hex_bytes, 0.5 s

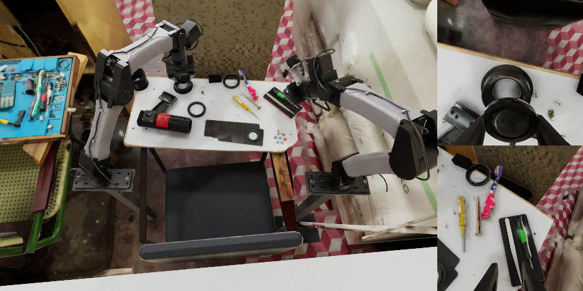R 232 780 582, -35 75 56, 85 0 53, 28. L -161 844 698, -3 99 13, 99 1 16, 54. Camera 908, -2 90 43, 100 2 0

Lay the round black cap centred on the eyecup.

800800800800800800B4280780B7FE800800800D8D
